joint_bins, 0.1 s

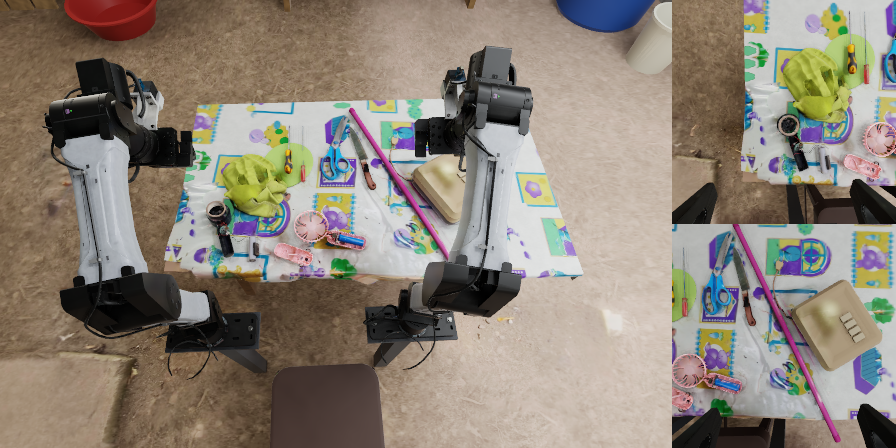R joints -13 77 99 -84 -6 -11, 277 -275 321, 48 0 -88, -1 -100 -1, 94. L joints 12 77 96 -82 6 10, 279 268 309, 46 -1 -89, -1 -100 1, 94. Camera -190 -35 885, 47 -3 -88, -5 -100 1

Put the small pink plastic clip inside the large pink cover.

done
